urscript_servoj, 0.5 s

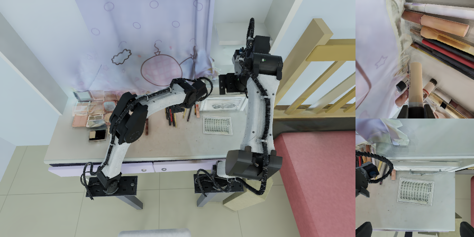R joints -12 77 98 -83 -6 -11, 278 -269 302, 48 1 -88, 2 -100 0, 94. L joints -50 123 102 -64 -43 29, 368 -25 110, 56 39 -73, -76 -9 -64, 17. Camera -176 -39 835, 52 -3 -85, -3 -100 1
servoj([-0.2111, 1.3425, 1.7028, -1.4464, -0.1120, -0.2001]) # right
rq_move(0) # right
servoj([-0.8675, 2.1410, 1.7808, -1.1136, -0.7517, 0.5046]) # left
rq_move(208) # left

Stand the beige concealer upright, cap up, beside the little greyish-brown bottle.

servoj([-0.7975, 2.1667, 1.8197, -1.2318, -0.6500, 1.0103]) # left
rq_move(219) # left
